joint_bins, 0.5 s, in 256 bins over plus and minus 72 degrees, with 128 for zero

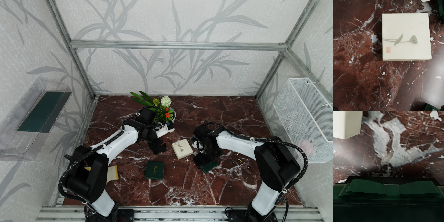R joints 34 103 63 -50 1 -1, 252 -138 28, -1 -1 -100, 57 -82 0, 94. L joints -24 93 65 -36 22 37, 318 89 122, 21 -51 -83, -92 -39 1, 95. Camera -114 75 885, 63 -1 -77, 0 -100 1

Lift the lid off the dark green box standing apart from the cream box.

128 128 128 129 127 128 228 128 128 128 128 128 128 255
